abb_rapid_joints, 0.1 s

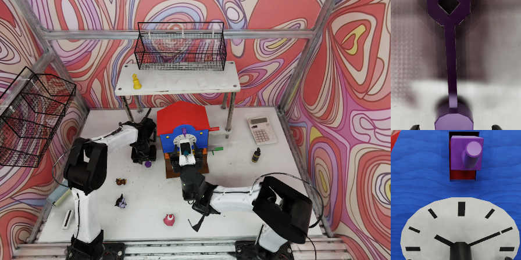R joints 61 91 40 50 53 0, 316 -24 233, 99 12 -1, 12 -99 2, 62. L joints -21 121 89 -57 0 -24, 371 165 30, 0 0 -100, 8 -100 0, 50. Camera -123 -58 873, 63 -1 -78, -2 -100 -1
T_ROB_R: MoveAbsJ [61.1,91.3,40.2,50.0,52.9,-0.4], vmax, fine, tool0;
T_ROB_R: g_MoveTo 61.5;
T_ROB_L: MoveAbsJ [-20.6,121.0,88.5,-57.5,0.1,-23.9], vmax, fine, tool0;
T_ROB_L: g_MoveTo 49.7;

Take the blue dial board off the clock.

T_ROB_R: MoveAbsJ [60.8,91.3,40.6,50.7,52.4,-0.3], vmax, fine, tool0;
T_ROB_R: g_MoveTo 61.9;
T_ROB_L: MoveAbsJ [-20.7,110.0,85.1,-59.0,-1.6,-22.6], vmax, fine, tool0;
T_ROB_L: g_MoveTo 50.3;
